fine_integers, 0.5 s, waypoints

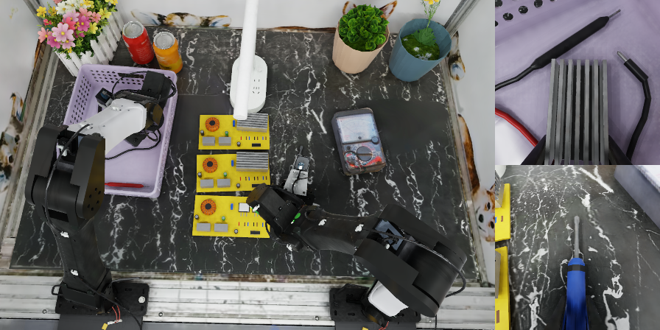R 284 -128 13, 75 -15 -64, -21 -98 -1, 17. L 423 302 17, 28 52 -81, 87 -49 -2, 45. Camera -2 -3 895, 35 -1 -94, 2 -100 2
28350,-12783,1342,27615,-3045,12885,1664,42330,30200,1693,-23461,-13613,-7490,4517

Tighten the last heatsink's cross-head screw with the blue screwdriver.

28503,-12426,2835,27753,-3288,13322,0,42902,29734,5612,-23649,-14190,-8426,56
